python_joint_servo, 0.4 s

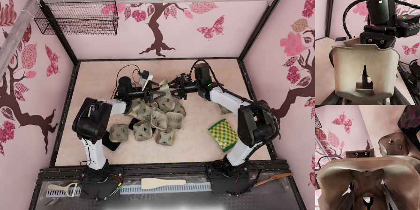R joints 19 100 67 -3 -59 75, 361 -27 200, 10 95 -31, -34 -26 -91, 43. L joints -20 111 55 56 65 -20, 362 3 193, 8 -100 -2, -94 -8 34, 61. Camera -126 47 917, 49 -2 -87, -4 -100 0
right.servo_j([0.337, 1.749, 1.161, -0.049, -1.035, 1.313])
right.gripper.move(0.043)
left.servo_j([-0.351, 1.938, 0.952, 0.982, 1.131, -0.347])
left.gripper.move(0.061)

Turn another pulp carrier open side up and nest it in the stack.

right.servo_j([0.340, 1.746, 1.157, -0.017, -1.018, 1.324])
right.gripper.move(0.066)
left.servo_j([-0.351, 1.935, 0.952, 0.981, 1.128, -0.347])
left.gripper.move(0.057)
